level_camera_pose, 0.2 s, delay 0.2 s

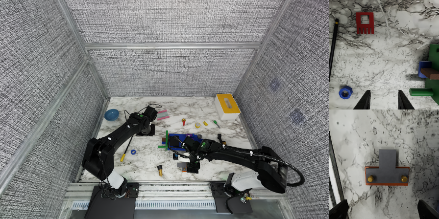R 135 834 269, -21 98 0, 8 2 100, 87. L -114 766 439, 0 96 27, 100 0 0, 33. Camera 897, -1 77 64, 100 1 0
R534709317479598500508502600087 L472692360500596527600500500033

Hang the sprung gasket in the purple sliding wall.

R531709319474597502508500600087 L472692359499597526600500501034
